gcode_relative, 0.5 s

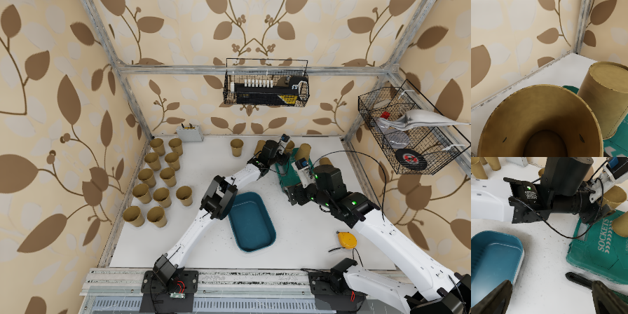R 284 -147 225, 67 37 -64, 49 -87 0, 82. L 567 -182 98, 67 -68 -28, -71 -70 0, 63. Camera -118 63 883, 63 1 -78, 1 -100 0

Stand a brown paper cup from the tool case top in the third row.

T1 G91 G1 X27.6 Y3.7 Z-4.9 A0.0 B-1.4 C-7.4 S83.2
T2 G91 G1 X1.2 Y2.8 Z34.3 A-1.2 B-1.4 C0.6 S56.6
